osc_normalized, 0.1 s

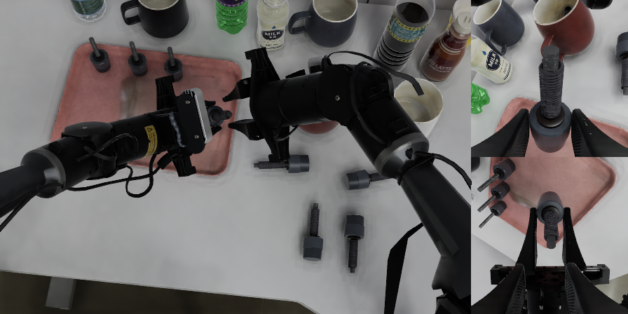R 351 12 217, 18 60 -78, -83 -33 -45, 29. L 374 55 132, 54 -58 -61, -84 -32 -44, 32. Camera 21 -26 950, 34 4 -94, 12 -99 0

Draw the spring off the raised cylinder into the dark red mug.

[0.000, 0.000, -0.004, 0.000, 0.000, 0.000, 0.41, 0.000, 0.000, 0.000, 0.000, 0.000, 0.000, 0.64]
